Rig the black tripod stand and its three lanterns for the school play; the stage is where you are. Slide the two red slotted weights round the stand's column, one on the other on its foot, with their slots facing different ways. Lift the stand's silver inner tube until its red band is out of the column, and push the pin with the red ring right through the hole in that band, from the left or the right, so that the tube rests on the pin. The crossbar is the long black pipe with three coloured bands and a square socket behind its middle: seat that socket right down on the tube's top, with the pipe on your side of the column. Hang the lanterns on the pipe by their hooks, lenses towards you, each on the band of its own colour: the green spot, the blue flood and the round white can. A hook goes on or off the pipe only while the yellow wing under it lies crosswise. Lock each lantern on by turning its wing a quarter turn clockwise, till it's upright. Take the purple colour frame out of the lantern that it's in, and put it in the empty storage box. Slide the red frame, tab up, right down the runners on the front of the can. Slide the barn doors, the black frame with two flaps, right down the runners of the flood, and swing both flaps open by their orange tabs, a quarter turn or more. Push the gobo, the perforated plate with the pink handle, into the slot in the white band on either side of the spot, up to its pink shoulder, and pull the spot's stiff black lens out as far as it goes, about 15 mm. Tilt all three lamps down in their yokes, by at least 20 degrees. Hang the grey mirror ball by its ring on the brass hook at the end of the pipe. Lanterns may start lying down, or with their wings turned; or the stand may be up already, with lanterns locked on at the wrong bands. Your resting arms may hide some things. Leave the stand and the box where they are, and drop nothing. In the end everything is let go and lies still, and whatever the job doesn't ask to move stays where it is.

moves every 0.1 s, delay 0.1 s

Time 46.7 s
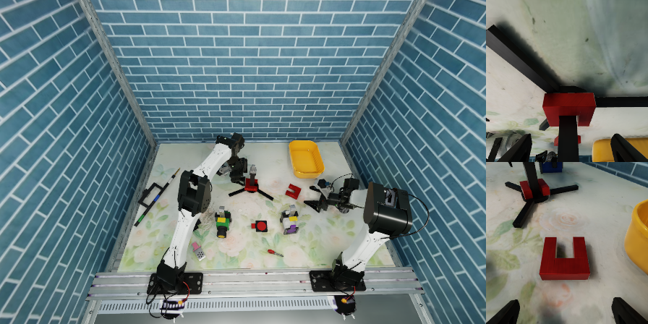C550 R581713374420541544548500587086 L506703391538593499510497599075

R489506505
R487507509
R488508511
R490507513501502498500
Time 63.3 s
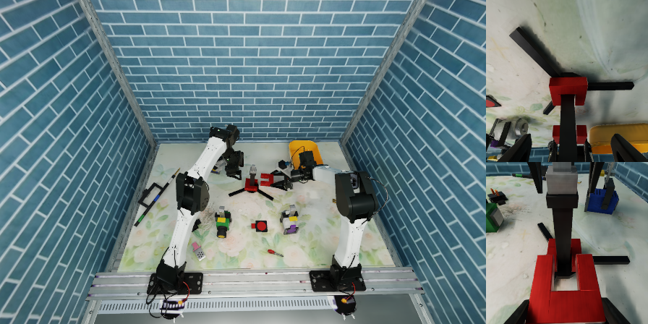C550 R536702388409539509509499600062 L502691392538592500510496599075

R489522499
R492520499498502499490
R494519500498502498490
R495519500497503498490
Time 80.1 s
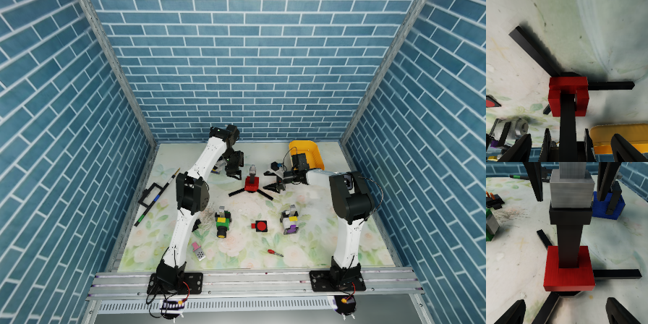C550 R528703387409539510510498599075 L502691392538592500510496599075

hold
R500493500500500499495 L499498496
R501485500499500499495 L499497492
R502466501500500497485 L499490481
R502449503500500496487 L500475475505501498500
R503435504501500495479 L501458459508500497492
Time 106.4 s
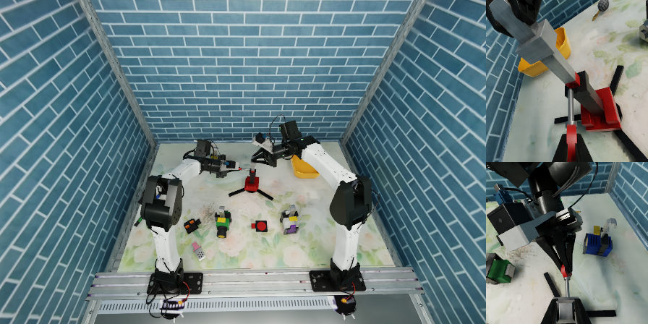C550 R513665390413549509510500599015 L497686391589543514490549413008

hold
L500501500
L500501499501501500493
L500502499
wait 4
L502500500
L504500500
L506500499
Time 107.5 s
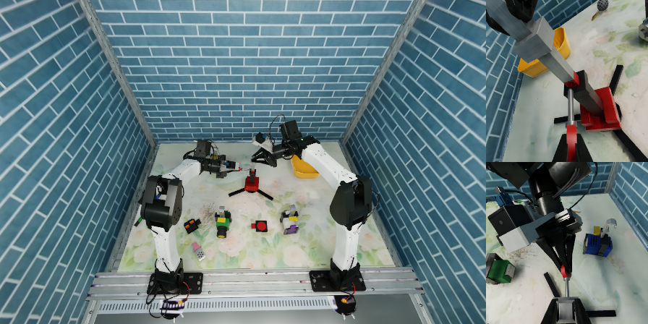C550 R513665390413549509510500599015 L497686391589543514490550414008

L507500499
L507501499
L506500500
L504501501
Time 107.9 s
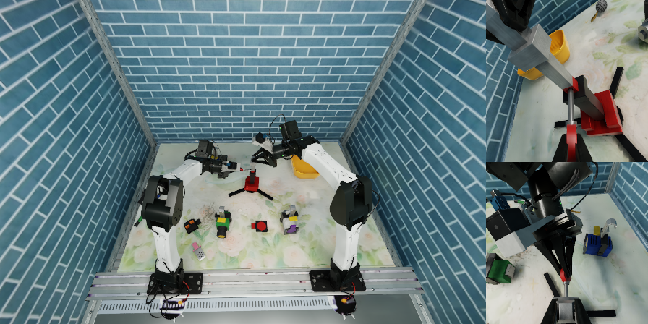C550 R513665390413549509510500599015 L499686390590542514489551415008

L503501501
L503501501
L503501501
L502501501
L502501501
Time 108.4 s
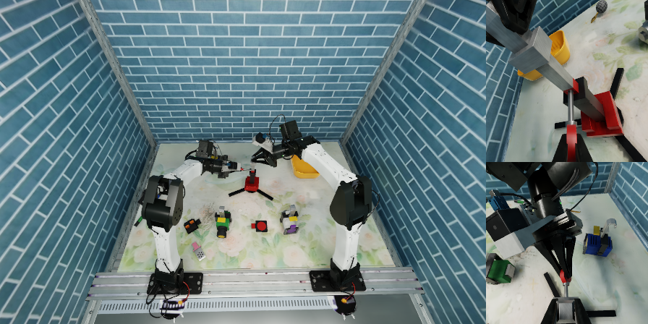C550 R513665390413549509510500599015 L500686390590542513489551414008

L502501501
L500502501
L499502501
L499502501
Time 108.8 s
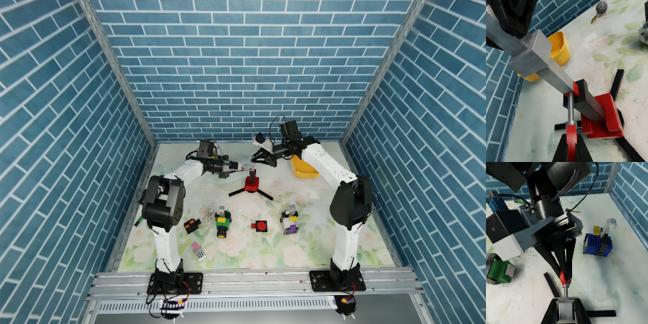C550 R513665390413549509510500599015 L501686390590542513489551415008

L499502501
L499501501
L499501501
L503501501
L508501500
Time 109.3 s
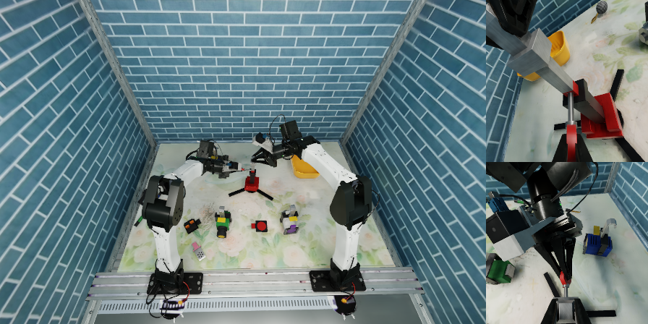C550 R513665390413549509510500599015 L501686390590542513489550414008

L507501500
L508501500
L507501501
L507501501
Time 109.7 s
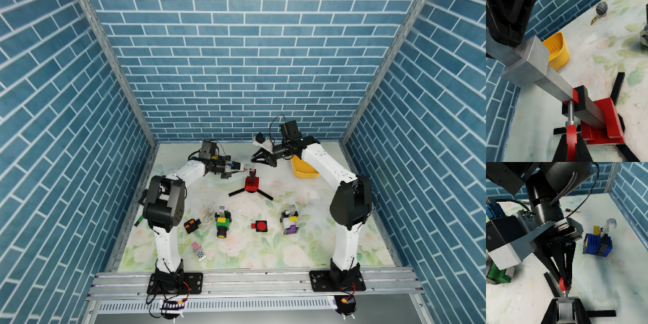C550 R513665390413549509510500599015 L503686390590542513489550414008

L508501501
L508501501
L507501501
L504501501
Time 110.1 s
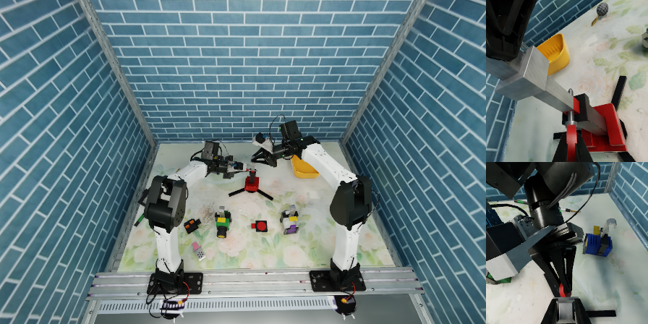C550 R513665390413549509510500599015 L506686389590542513489550414008

L502501502
L500501502
L500502502
L500502502
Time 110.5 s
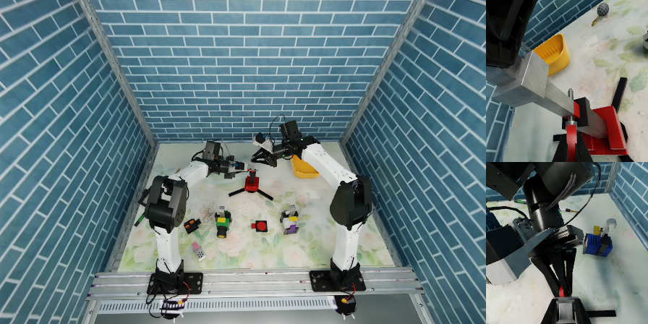C550 R513665390413549509510500599015 L507686389590542514489550414008

L500502502
L500501502
L500502502
L500502502
L500501502
L500502502
L500501502
L500501502
R500502500 L500502502
R500504500 L500502502
R500506500 L500502502
R500508501 L500502502
R500508501 L500502502
R500508501 L500502502
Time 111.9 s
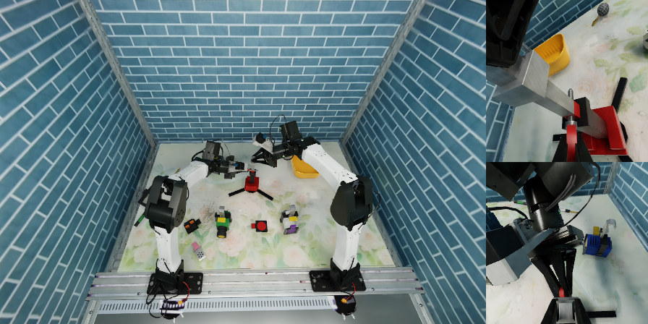C550 R513665390413548510511500599015 L507686389590542514489550414008

R500508501 L500502502
R500508501 L500502502
R500508501 L500502502
R500508501 L500502502
R500508501 L500502502
R500508501 L500502502
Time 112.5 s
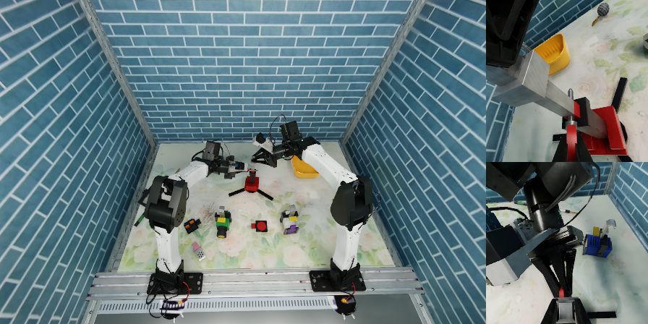C550 R513665390413548509511500599015 L507686389589543514489550414008

R500508500 L500502502
R500508500 L500502501
R500507500
R500507500 L500502501
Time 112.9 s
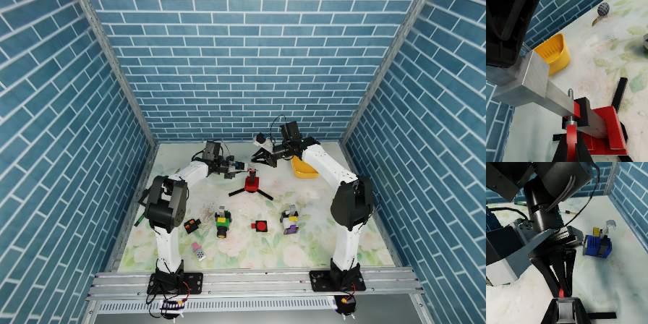C550 R513665390412547509511500599015 L507686389589543514489550414008

R500508500
R500508500
R500507500 L500502501
R500507500
R500507500
R500507500
R500507500
R500507500
R500507500
R500507500
R500507500
R500507500
R500507500
R500506500
R500506500
R500506500
R500504500500500499514 L500501500500500500514
R500501500500500500514 L500500500500500500514
R500501500499500500512 L500500499500500500512
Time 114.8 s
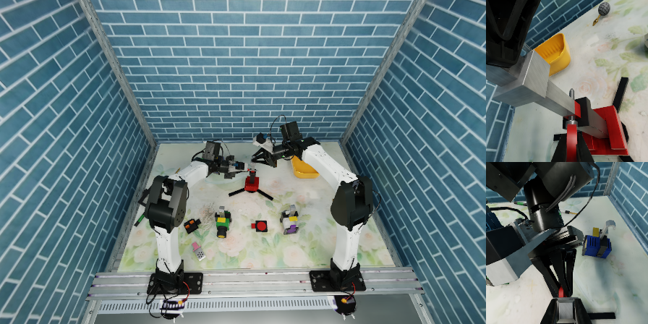C550 R513665389413548509509498600022 L507686390589543515490551414015

R500495503498502501500 L500498495
R501495504497503501500 L500496492498502499500
R501495504496504501500 L500497491497503499500
R506490503496504501500 L497490489497503499500
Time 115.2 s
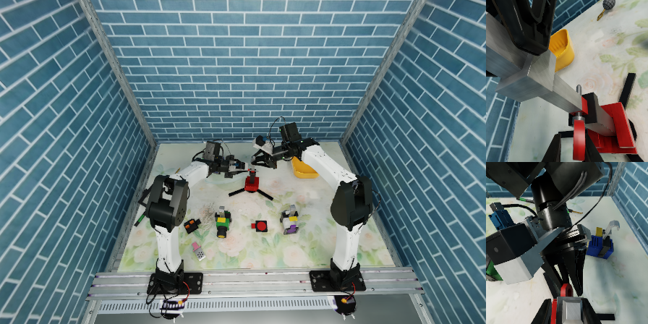C550 R512666389413548508506495600027 L507686392589543517491553415021

R512485503495504502500 L493482488496503499500
R517482502495504502500 L488479487496503499500
R519479501495504502500 L486475486498503499500
R520478501495505502500 L484471487500503498500
